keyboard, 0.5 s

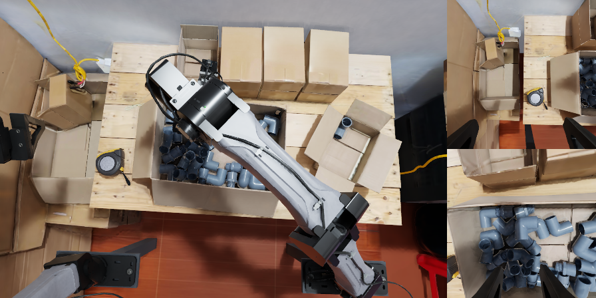R -48 609 195, -8 95 29, 99 12 -12, 41. L -349 451 136, 1 86 50, 100 0 -3, 92. Camera 753, 0 98 21, 100 0 0

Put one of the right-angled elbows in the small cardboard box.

R> a1 f5 s1 x2
